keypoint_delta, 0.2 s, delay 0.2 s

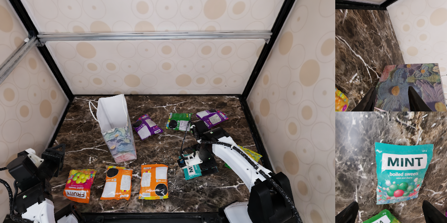R 153 778 351, -2 100 7, -27 -8 96, 93. L -432 680 360, -3 41 91, 34 -85 39, 45. Camera 884, 0 77 64, 100 0 0

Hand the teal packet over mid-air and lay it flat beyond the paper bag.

R504547502499503501501497511 L500500500500500500500500500
